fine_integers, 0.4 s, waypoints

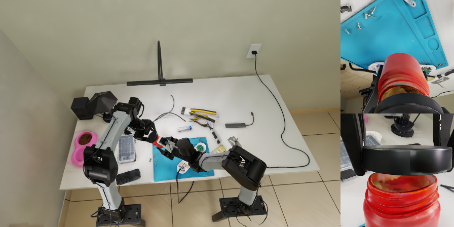R 308 80 108, 57 75 -34, 82 -52 22, 55. L 324 119 165, -13 -52 -84, 90 -42 12, 55. Camera -101 33 987, 56 -1 -83, -6 -100 -3
30839,7963,10817,-19208,-12539,-15142,5540,32369,11880,16500,22931,14030,-5586,5481

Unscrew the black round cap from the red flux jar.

30548,7844,8441,-19720,-11582,-14401,1414,32601,13139,18635,22951,13684,-5292,1418
